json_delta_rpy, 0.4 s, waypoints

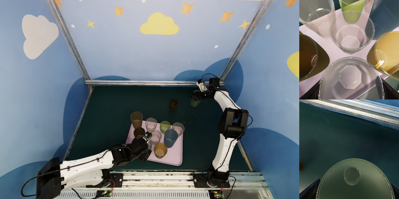R 557 -326 122, 58 22 -78, 34 -94 -1, 97. L 162 79 94, 49 -42 -76, -64 -77 1, 83. Camera -115 65 879, 64 -1 -77, 0 -100 2

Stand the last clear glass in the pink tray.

{"right": {"position": {"x": 0.0, "y": -2.7, "z": 9.2}, "rotation": {"roll": -0.4, "pitch": -1.2, "yaw": -0.5}, "grip": 1.00}, "left": {"position": {"x": -0.9, "y": 2.8, "z": -5.5}, "rotation": {"roll": 1.0, "pitch": 0.3, "yaw": 0.0}, "grip": 0.72}}
